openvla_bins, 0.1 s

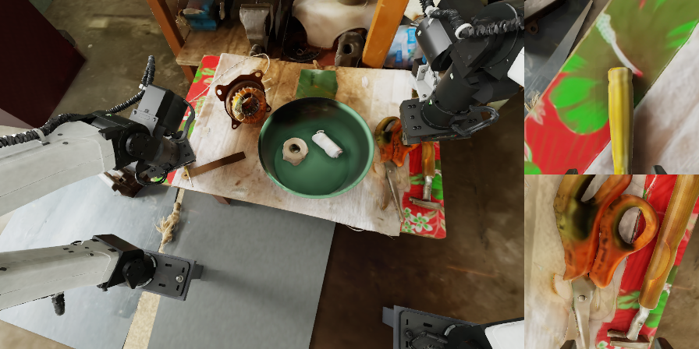R 298 -70 466, 23 28 93, 97 -10 -21, 45. L -201 -39 592, -6 3 100, 90 -42 7, 43. Camera 877, -10 -37 -92

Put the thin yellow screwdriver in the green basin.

133 131 130 126 127 133 125 128 128 129 128 128 128 113
